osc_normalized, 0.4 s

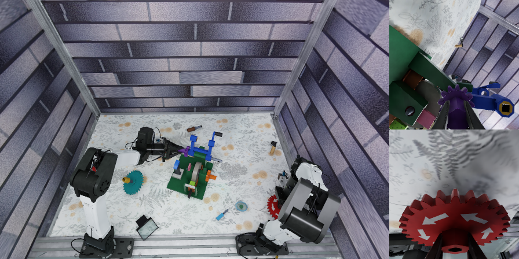R 133 -423 68, -26 4 -96, -13 -99 -1, 30. L 390 24 125, 14 -95 -28, 51 -17 84, 20. Camera -115 -36 903, 63 -1 -78, -2 -100 0

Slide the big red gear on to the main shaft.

[0.191, 0.206, 0.053, 0.275, -0.392, 0.265, 1.00, 0.003, 0.000, 0.001, 0.000, 0.000, 0.000, 1.00]
